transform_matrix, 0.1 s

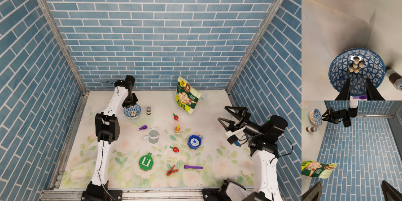R 279 -276 333, 63 78 -2, -2 3 100, 91. L 512 186 94, 19 -4 -98, 42 -90 12, 26. Camera -112 71 916, 63 -2 -77, -2 -100 1
right matrix: -0.777 -0.016 0.629 0.279 0.628 0.034 0.777 -0.276 -0.034 0.999 -0.017 0.333; gripper: 0.091
left matrix: 0.888 0.418 0.192 0.512 0.433 -0.900 -0.043 0.186 0.155 0.121 -0.980 0.094; gripper: 0.026

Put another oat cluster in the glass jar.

right matrix: -0.778 -0.018 0.628 0.279 0.628 0.033 0.778 -0.276 -0.035 0.999 -0.015 0.333
left matrix: 0.847 0.501 0.177 0.516 0.515 -0.856 -0.045 0.184 0.129 0.130 -0.983 0.080; gripper: 0.027
